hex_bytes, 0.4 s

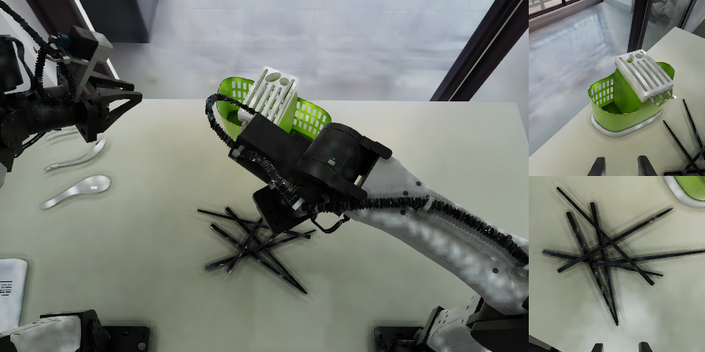R 35 609 219, -13 97 19, 86 2 51, 22. L -202 523 373, 74 42 52, 61 -9 -79, 21. Camera 840, 1 91 41, 100 -1 0

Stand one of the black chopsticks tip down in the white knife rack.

7FD7FD8008047FB7EFC5D8318148A07218988A0C6C
